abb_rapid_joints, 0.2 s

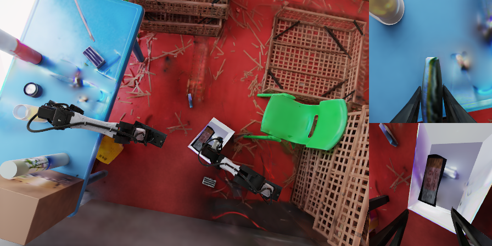R joints 82 131 61 1 14 85, 95 9 154, 28 31 -91, -4 -94 -33, 78. L joints 100 94 109 -86 6 17, -41 738 544, 3 34 -94, 99 -14 -2, 36. Camera 91 190 1558, 6 3 -100, 41 -91 0
T_ROB_R: MoveAbsJ [82.2,131.4,60.7,1.0,14.1,84.6], vmax, fine, tool0;
T_ROB_R: g_MoveTo 78.2;
T_ROB_L: MoveAbsJ [99.7,94.5,108.7,-85.6,5.8,17.4], vmax, fine, tool0;
T_ROB_L: g_MoveTo 36.0;

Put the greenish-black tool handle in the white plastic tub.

T_ROB_R: MoveAbsJ [87.2,129.1,54.3,1.8,13.8,75.5], vmax, fine, tool0;
T_ROB_R: g_MoveTo 77.9;
T_ROB_L: MoveAbsJ [94.6,86.9,105.4,-87.2,6.6,18.8], vmax, fine, tool0;
T_ROB_L: g_MoveTo 0.0;
